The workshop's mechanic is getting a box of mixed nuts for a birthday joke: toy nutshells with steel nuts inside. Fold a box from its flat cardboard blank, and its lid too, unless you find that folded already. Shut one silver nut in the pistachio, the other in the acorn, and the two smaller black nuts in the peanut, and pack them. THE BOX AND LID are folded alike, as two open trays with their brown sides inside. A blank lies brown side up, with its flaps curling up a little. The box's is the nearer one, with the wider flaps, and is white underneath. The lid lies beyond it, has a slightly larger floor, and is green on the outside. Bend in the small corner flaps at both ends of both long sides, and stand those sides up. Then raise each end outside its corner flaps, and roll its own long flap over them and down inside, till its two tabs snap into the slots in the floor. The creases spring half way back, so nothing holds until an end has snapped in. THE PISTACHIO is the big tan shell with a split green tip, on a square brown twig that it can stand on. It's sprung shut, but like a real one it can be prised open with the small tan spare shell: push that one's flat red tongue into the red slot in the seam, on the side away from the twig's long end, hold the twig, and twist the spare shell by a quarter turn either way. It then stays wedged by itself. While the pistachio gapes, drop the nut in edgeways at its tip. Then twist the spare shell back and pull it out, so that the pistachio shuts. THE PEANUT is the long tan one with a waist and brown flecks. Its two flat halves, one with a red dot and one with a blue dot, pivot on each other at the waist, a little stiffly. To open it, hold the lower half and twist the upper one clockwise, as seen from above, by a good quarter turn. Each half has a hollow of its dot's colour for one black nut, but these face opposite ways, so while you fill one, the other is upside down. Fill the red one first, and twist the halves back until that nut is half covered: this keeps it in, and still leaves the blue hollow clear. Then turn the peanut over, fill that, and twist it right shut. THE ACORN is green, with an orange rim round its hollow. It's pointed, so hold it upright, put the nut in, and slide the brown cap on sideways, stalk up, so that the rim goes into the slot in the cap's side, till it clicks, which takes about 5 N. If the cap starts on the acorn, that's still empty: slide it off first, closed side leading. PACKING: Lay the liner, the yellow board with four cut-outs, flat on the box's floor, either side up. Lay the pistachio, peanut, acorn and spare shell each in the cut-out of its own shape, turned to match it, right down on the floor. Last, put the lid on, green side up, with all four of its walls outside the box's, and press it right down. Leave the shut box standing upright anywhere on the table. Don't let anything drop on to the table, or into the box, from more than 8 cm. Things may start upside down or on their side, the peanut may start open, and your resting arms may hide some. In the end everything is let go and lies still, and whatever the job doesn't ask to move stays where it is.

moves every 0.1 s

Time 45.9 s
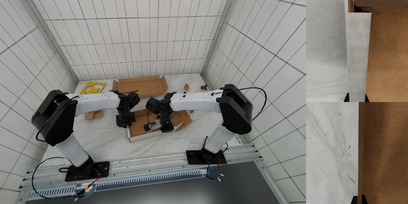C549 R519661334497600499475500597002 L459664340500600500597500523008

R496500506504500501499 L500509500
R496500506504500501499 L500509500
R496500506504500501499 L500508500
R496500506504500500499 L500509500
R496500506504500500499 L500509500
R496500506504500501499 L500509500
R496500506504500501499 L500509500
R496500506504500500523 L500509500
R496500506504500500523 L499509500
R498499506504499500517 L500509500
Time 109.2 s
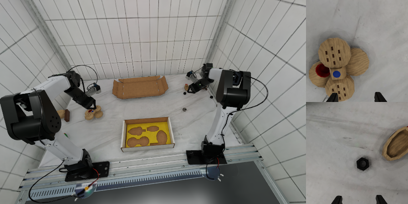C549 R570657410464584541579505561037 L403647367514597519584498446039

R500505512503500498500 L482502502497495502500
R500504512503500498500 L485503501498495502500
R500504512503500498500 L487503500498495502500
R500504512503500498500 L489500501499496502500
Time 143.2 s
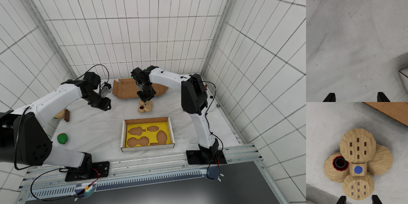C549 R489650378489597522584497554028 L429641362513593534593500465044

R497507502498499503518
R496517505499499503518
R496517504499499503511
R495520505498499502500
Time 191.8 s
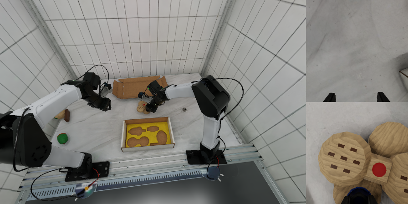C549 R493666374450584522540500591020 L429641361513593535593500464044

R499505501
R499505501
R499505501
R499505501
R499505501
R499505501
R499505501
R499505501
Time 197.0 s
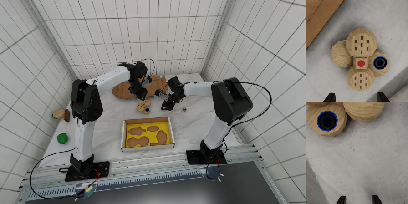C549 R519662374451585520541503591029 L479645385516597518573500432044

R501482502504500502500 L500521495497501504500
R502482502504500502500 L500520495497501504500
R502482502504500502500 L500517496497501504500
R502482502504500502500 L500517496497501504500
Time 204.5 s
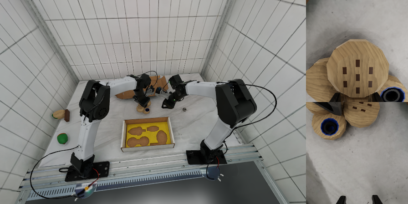C549 R519658375449583522541501591029 L482665386513598515572501431031

L500500500500500500486
L500500501500500500486
L500500500500500500493
L500500500500500500493
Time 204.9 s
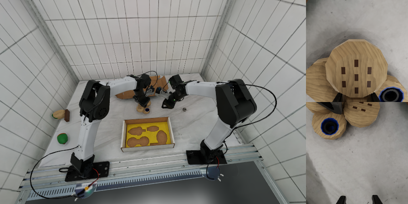C549 R519658375449583522541501591029 L482665386514598515572501431028

L500500500500500500493
hold
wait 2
R498490497500508509518 L500488500
R497479493499517518518 L500476500
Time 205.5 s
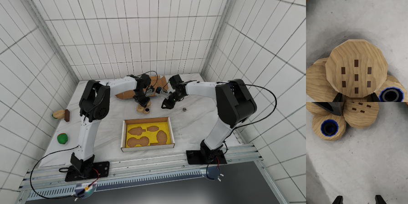C549 R519657375447582523544503590040 L482664385513598514572500431028

R496470489498523526511 L500461498502502495490
R494461488497526531500 L502448496504504490490
R491457492496526535500 L502436489508509480490
R490458493494525536500 L505420483512513471490
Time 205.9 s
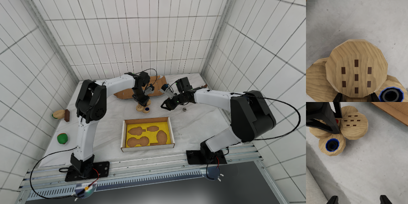C549 R518649369434567535561520577046 L482658381520597513570495429028

R491458492492523538500 L506411481515516463490
R491456492491520539500 L512407486518518458490
R491453491490517541500 L517411487519520456490
R491451491489514542500 L519414484519522456490
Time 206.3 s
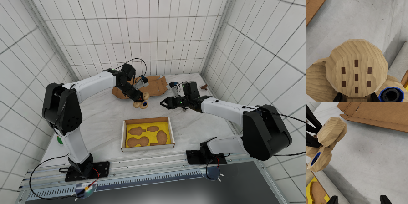C549 R515640365423546544563550560046 L481637375553583518558481421028

R491450489488511542500 L519414481520522456490
R492448489487508543500 L518409479521523455490
R493446487486504543500 L517404477523523454490
R494444486486500543500 L516401476524523453490
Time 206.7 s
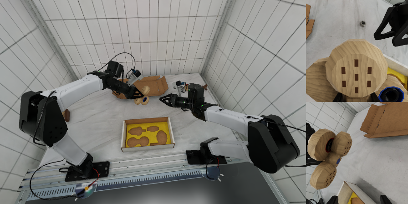C549 R511629361414522546543579544046 L484620370581556517537472412028

R495446486487497538500 L513407476523522457490
R496449486489495534500 L510413476521520461490
R498453486491494529500 L507422478519517467490
R499459486492493526500 L504430479517515472490
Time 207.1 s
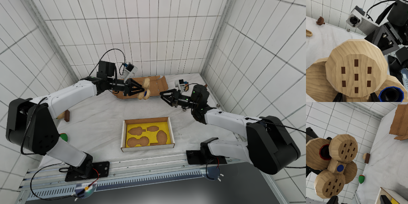C549 R509616358409500540515593533046 L488605366596526510517472405028

R499461485491491524500 L502439482516512478490
R499461485489489524500 L499446484516510482490
R497462485489488522500 L497455486514507487490
R495464485490488520500 L496462488513506491490
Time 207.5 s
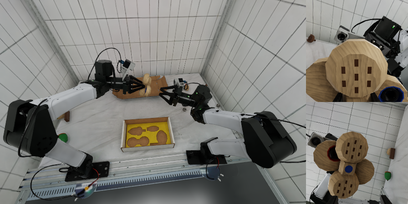C549 R508607355406486532492598520046 L489598364599512505508474404028

R492467488493490516500 L496467489512504493490
R491468490496492514500 L495470490512504495490
R490470491499494511500 L495472491511503495490
R492473493500496510500 L495473490511503495490
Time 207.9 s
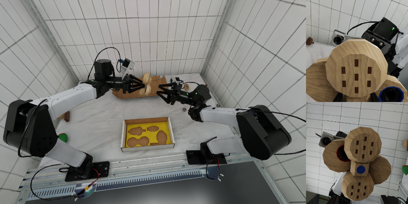C549 R505601353405479524481598511046 L489597364599511504507475403028

R495479495500498508500 L495473491511503496490
R498483498501500507500 L495473491511502496490
R500486499501501505500 L495474491511502496490
R501487500502502505500 L495474491511502496490
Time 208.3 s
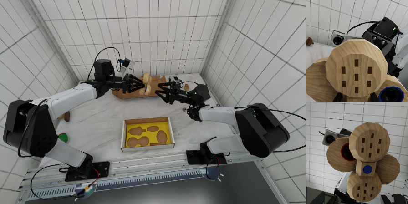C549 R504599352405477522478597509046 L489597364599511504506475403027

R501488500502502504500 L495474491511502496490
R501489499502502504500 L495474491511502496490
R501489500502503504500 L495474491511502496490
R501490500502503504500 L495474491511502496490
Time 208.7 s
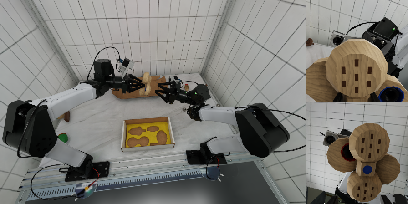C549 R504599352405476522478597508046 L489595363599510504506476403027

R501489499503503504500 L496476492510502496490
R501490499503503504500 L498483495508502497490
R501490500503503504500 L500492499504501498490
R501490500503503503500 L500497502
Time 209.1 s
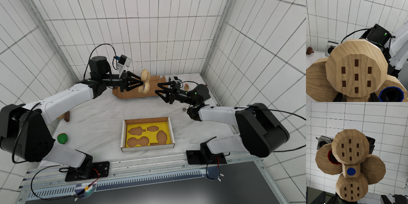C549 R504598352405476522478597509046 L488590361600507503504484401027

R501490500502503503500 L500499502
R501490500502502503500 L500500502
R501490500502502503500 L500500502
R501490500502503503500 L500501502
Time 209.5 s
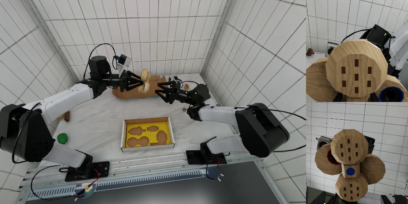C549 R504598352405476522477597509046 L488590361600506502503485401027

R501491500502503503500 L500501502
R501492500502502503500 L500501502
R501491500502502503500 L500501502
R501491499502502503500 L500501502
R501491499502503503500 L500501502
R501491499502502503500 L500501502
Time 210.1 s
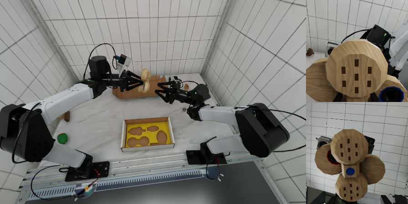C549 R504598352405476522478597509046 L488589361600506502503484401027

R501491500502502503500 L500501502
R502491500502503503500 L500501502
R501491499502503503500 L500501502
R502491500502503503500 L500501502
R502491500502503503500
R501492500502502503500
R502491500502503503500
R501491500502502503500
R502491500502503503500
R502491500502503503500
R502491500502503503500
R502491500502503503500
R502491500502502503500
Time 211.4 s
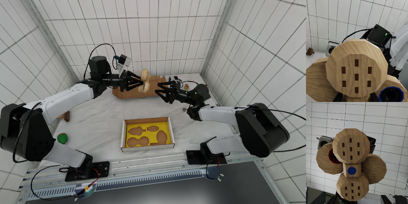C549 R504598353406476523477597509046 L488590362600506503504484401027

R501492499502502503500
R501492498502501503500
R501493498502501503500
R501493498502501502500
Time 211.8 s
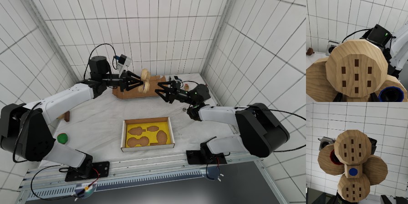C549 R504597353406475523477597509046 L488590362600506503504484401027

R501494498502501502500
R501494498
R501494498
R501494498
R501494498
R501494497
R501495498
R501496498
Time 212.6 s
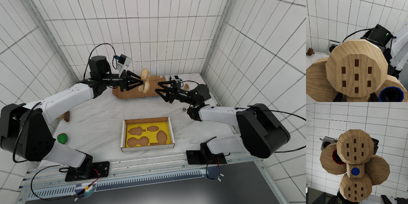C549 R504597352406474524476597510046 L488590362600506503504484401027

R500498499
R500498499
R500498499
R501498499
R501498499
R501498499
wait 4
R490495502
R482492505499500501500
R479492506
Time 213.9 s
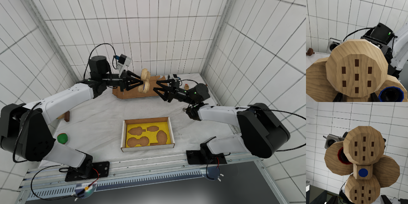C549 R501593351407471521473595512046 L488590362600506503504484401027

R480499511497501499500
R483505513496502497500
R484507513496502497500
R487507511497502497500
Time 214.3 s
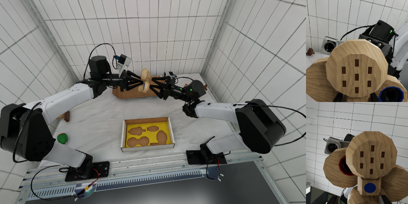C549 R496590353407470522472595512046 L488590362600506503504484401027

R488507510497502497500
R488508509497502497500
R488507509497501497500
R487507508498501497500
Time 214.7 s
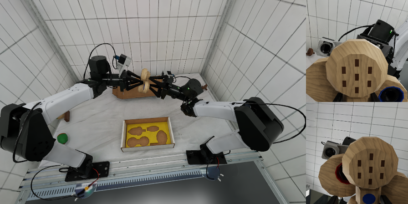C549 R494590354407471523473596511046 L488590362600506503504484401027

R488507507498500497500
R491507505499500497500
R494506504
R495507503
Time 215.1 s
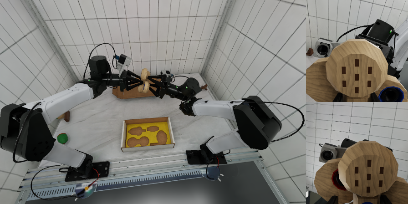C549 R492590355407471524473596511046 L488589362600506503504484401027

R495507503
R495507502
R495507503
R495507502
R496507502
R496507502
R496507502
R496507502
R496507502
R496507502
R497506502
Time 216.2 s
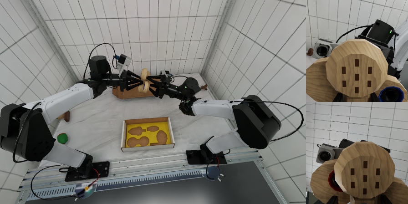C549 R491591355407473524474596510046 L488590362600506503504484401028

R498504501
R499502500
hold
R499502500
R499502500
R499502500
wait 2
R499501499500499500493
R500500500500500500493
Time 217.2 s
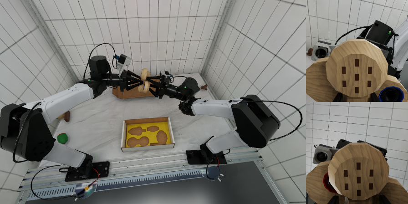C549 R491592356407474524475596510042 L488590362600506503504484401028

R500500500500500500486
R500499499500500500486
R500499499500500500486
R500500499500500500486
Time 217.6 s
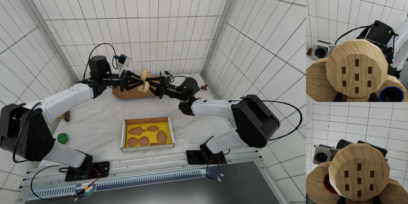C549 R491592356407474524475596510028 L488590362600506503504484401028

R500500499500500500486
R500500499500500500493
R500500499500500500493
R500500499500500500493
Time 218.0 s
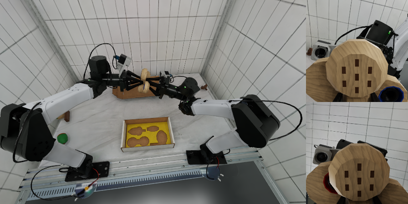C549 R491592356407474524475596510028 L488590362600506503504484401028

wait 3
R500500499501500500490 L500500500491498500490
R500500499503501500490 L500500500482495500490
R500500499504501500490 L500500500474493501490
R500500499505501500490 L499500500469491501490
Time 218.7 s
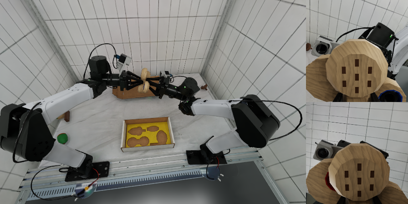C549 R491592356407474525476596511028 L488590362600507505507470405028

R500499498507501500490 L499500499467490501490
R501499498508501500490 L499500499465489501490
R501500498508501500490 L499501499465489501490
R501500498508501501490 L499501499464489501490
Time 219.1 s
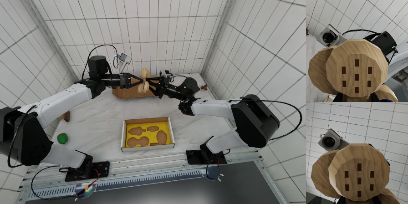C549 R491592356407473524476596516028 L488591362599509511514444419028

R501501499508501501490 L499502499464489501490
R501500499508501501490 L499501499464489501490
R502499498509502501490 L500500499466490501490
R502499498509502501490 L501500499467490501490
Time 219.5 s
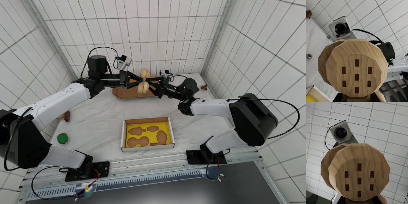C549 R490592356407472524477595521028 L487592362598513516520421442028

R502499498509502501490 L501500498470491502490
R502499498509502501490 L500500498473491502490
R502500498507501501490 L500501498478492502490
R502501498505501501490 L500501498481493502490
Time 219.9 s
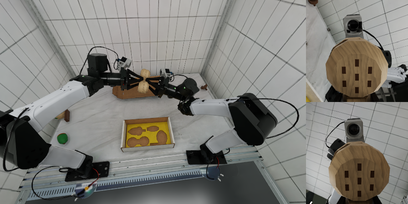C549 R490592356407470524477594527028 L487592361597518518523410463028

R502501498504500501490 L500502498485494502490
R502501498503500501490 L501501498489495501490
R502501498 L500502498492496501490
R502501498503501501490 L501501498492497501490
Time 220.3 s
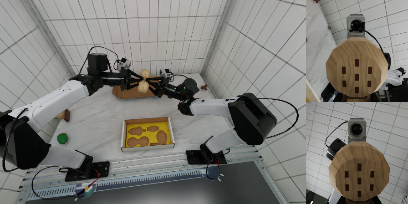C549 R490592356407470523476594526028 L487592361596519519524408469028

R502501498504501501490 L501501498493497501490
R502501498504501501490 L501501498493497501490
R502501498504501501490 L501501498493497501490
R502501498504501501490 L501501498493497501490
R502501498504501501490 L501501498493497501490
R502501498504501501490 L501501498494497501490
R502500498504501500490 L500501498494497501490
